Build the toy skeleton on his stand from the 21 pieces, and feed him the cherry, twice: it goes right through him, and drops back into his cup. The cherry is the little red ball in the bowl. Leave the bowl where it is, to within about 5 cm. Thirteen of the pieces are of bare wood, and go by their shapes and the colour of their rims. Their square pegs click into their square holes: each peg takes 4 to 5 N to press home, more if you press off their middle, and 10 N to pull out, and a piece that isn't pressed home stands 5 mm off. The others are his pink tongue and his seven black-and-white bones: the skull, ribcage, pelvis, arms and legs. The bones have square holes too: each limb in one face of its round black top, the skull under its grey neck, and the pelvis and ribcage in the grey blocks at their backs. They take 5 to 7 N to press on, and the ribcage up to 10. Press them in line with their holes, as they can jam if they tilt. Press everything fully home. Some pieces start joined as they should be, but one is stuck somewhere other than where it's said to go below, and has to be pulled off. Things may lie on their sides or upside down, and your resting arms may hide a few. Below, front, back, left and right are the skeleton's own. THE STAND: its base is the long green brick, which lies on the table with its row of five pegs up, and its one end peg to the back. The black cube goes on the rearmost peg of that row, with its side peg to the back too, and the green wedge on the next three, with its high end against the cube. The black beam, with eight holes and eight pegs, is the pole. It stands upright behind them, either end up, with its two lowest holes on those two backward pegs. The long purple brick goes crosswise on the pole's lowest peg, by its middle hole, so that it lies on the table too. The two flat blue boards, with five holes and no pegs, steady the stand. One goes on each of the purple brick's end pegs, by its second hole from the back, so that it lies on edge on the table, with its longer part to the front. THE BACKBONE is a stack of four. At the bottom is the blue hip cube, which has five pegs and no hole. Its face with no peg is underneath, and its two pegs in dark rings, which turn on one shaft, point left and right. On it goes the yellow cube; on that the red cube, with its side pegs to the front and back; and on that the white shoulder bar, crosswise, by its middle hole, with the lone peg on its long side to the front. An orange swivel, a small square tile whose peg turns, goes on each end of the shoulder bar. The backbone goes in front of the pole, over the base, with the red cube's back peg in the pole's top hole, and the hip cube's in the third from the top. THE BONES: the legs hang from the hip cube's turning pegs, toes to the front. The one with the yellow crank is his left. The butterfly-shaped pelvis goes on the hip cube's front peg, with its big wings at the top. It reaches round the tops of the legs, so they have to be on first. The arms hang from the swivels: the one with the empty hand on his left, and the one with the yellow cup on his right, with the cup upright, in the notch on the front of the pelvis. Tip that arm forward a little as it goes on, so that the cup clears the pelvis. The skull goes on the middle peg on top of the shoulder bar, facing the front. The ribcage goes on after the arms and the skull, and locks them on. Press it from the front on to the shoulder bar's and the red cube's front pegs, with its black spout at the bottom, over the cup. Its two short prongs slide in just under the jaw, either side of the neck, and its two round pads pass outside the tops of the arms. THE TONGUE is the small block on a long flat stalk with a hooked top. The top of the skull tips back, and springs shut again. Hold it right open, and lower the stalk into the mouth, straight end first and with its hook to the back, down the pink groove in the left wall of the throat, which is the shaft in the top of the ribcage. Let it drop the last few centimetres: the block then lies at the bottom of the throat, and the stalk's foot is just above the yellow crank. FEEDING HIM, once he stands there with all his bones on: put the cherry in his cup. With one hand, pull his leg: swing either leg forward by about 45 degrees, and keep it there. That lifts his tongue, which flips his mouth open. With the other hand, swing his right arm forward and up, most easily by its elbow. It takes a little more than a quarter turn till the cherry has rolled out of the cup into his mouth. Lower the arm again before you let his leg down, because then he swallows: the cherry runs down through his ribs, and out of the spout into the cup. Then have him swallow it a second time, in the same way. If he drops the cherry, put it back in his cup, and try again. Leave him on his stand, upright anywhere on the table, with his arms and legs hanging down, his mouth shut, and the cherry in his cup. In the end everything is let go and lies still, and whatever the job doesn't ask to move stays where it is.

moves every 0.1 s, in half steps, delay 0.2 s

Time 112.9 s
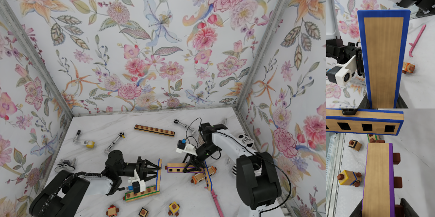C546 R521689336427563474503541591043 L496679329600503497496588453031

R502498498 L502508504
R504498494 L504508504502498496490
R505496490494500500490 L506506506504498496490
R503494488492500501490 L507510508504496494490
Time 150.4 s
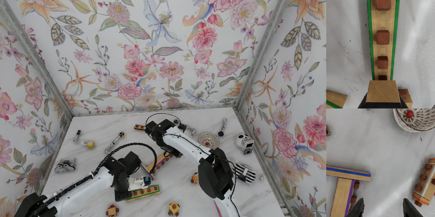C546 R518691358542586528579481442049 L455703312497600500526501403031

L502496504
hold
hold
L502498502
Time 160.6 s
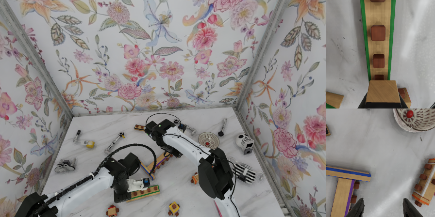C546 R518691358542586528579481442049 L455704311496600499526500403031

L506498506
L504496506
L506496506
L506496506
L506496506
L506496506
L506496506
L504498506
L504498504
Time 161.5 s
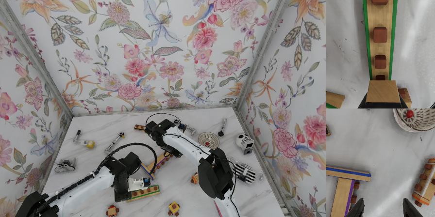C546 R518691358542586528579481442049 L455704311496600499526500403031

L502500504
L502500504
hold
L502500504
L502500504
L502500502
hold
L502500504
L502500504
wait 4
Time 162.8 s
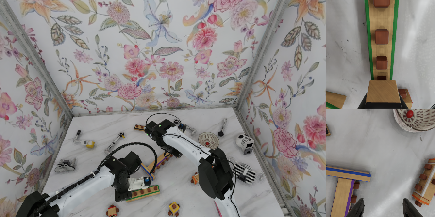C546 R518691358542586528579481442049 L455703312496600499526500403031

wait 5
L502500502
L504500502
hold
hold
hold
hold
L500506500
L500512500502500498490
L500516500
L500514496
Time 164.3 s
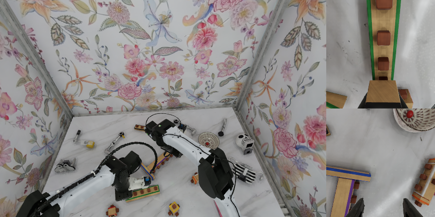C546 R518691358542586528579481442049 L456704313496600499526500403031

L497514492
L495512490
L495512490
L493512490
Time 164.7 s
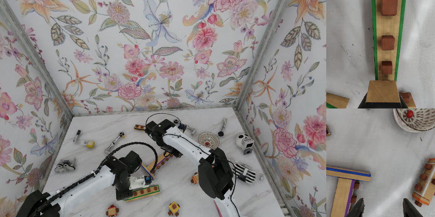C546 R518691358542586528579481442049 L456704314498600501526502403031

L493512488
L493512488
L493512488
L493512488
L493512488
L495508490
L495508492
L495508492
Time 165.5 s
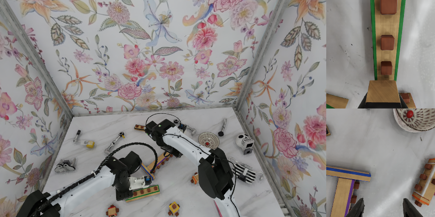C546 R518691358542586528579481442049 L456704313498600501526501403031

L497508492
L495508492
L495508492
L495508492
L495508492
L495508492
L495508492
L493500488500500500490
L489494481502500498490
L491494483
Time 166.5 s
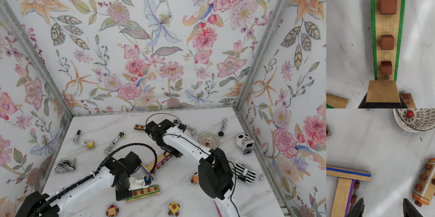C546 R518691358542586528579481442049 L456704313498600502526502403031

L493494488
L498492496
L498492498
L500490498
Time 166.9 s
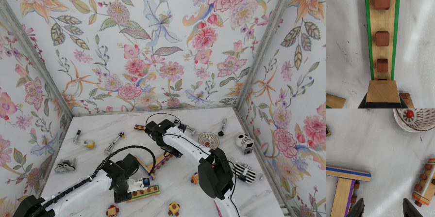C546 R518691358542586528579481442049 L455705312499600503526503403031

L500490498
L500490500
L498490500
L500490500
L500490500
L500490500
L500490500
L500490500
L498496498
L496502496498498502490
L496506494
L496504496
L498502496
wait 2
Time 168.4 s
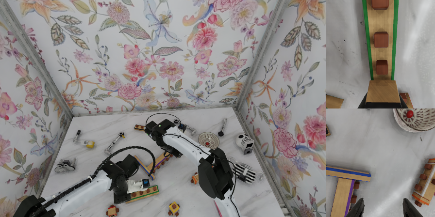C546 R518691358542586528579481442049 L455706311499600502526502403031

L498504500
L496508498498500502490
L496510498
L498510498
L496512496
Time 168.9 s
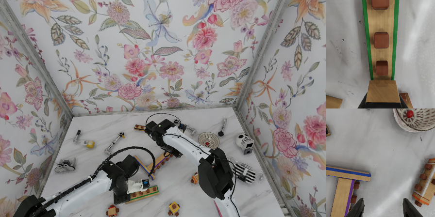C546 R518691358542586528579481442049 L454706310499600501526502403031

L496514496
L496516494
L494518494
L494518494
L494518494496500504490
L493520490494502506490
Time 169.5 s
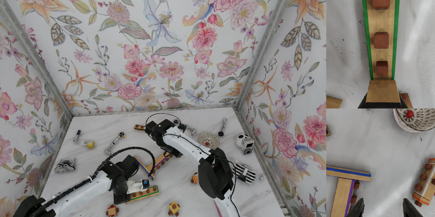C546 R518691358542586528579481442049 L454706310499600502526502403031

L491522487492502505490
L489526487492500507490
L487528485490500507490
L487528483490500507490
L489528485490502507490
L494514494496502504490
L500504500500502500490
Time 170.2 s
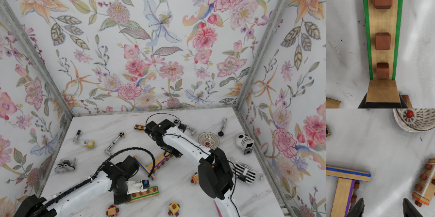C546 R518691358542586528579481442049 L454707310499600501526502403031

L502500504
L506494506502502498490
L506494506
L505494508
L505494508
L505496508
L505496508
L505494508
L505494508
L505494508
L505496508
L505496508
L505496508
L506494506
L506494506
L502496504502500498516
L500498502500500500516
L500498502500500500514
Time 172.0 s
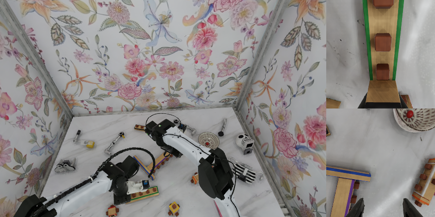C546 R518691358542586528579481442049 L454707310499600501526502403031

hold
L500470502
L500440502
L500412504
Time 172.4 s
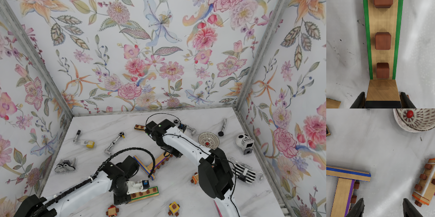C546 R518691358542586528579481442049 L454706310498600501526501403045

L498396504
L485414511500482500512
L473436520498466502512
L464464528496454502507
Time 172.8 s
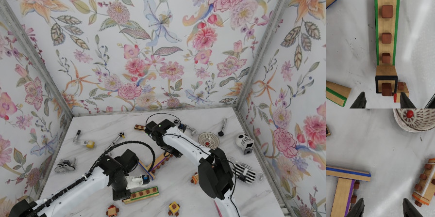C546 R518691358542586528579481442049 L455693313500600503526503404051

L466482534494448502500
L467496540494446502500
L471502544496444502500
L471504546500444500500
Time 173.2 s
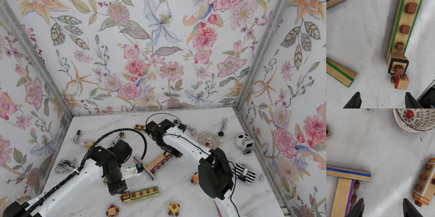C546 R518691358542586528579481442049 L449690318498600500551501414057

L471504550502444500500
L469508552502442500500
L466510556502442500500
L464516556504442500500
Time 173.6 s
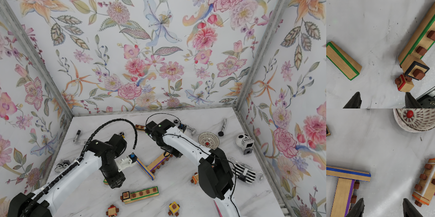C546 R518691358542586528579481442049 L444691323497600498570500429057

L464518558506444500500
L462522558506444500500
L462524558506446500500
L473518546506458500500
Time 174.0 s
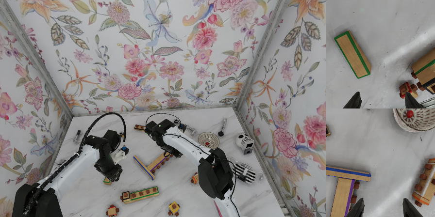C546 R518691358542586528579481442049 L438695329497600496587500451057

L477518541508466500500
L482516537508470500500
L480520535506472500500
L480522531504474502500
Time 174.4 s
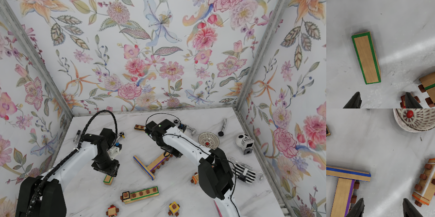C546 R518691358542586528579481442049 L434698334498600496595501468057

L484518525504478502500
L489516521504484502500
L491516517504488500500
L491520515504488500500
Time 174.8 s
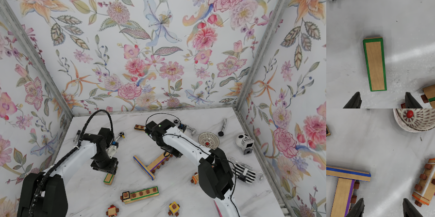C546 R518691358542586528579481442049 L432701336498600496597501477057

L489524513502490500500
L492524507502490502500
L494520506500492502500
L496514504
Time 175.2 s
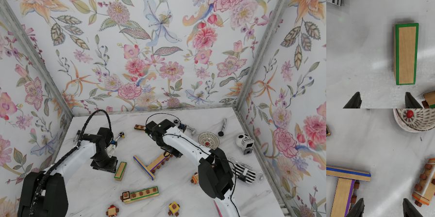C546 R518691358542586528579481442049 L431702338499600498598501480057

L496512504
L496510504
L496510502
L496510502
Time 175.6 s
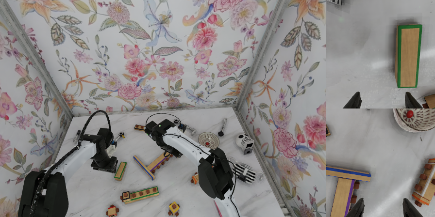C546 R518691358542586528579481442049 L431703338499600498598501482057

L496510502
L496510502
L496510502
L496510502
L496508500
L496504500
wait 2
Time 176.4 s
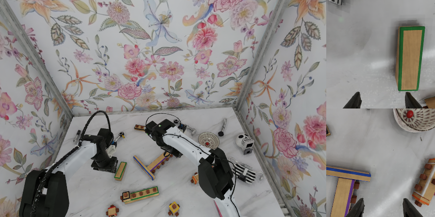C546 R518691358542586528579481442049 L431704338499600498599501483057

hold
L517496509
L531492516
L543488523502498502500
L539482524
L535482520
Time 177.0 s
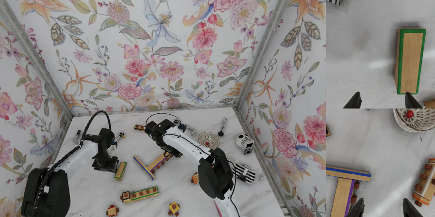C546 R518691358542586528579481442049 L435705341499600498599501484057

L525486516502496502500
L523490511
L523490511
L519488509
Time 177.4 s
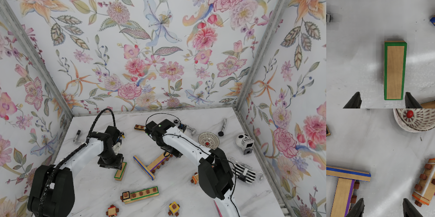C546 R518691358542586528579481442049 L438705343499600498599501486057

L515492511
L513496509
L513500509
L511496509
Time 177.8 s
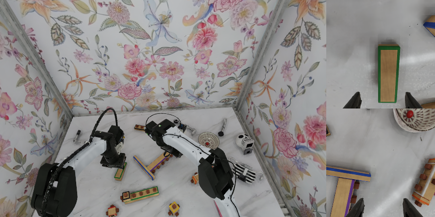C546 R518691358542586528579481442049 L440705343499600498599501487057

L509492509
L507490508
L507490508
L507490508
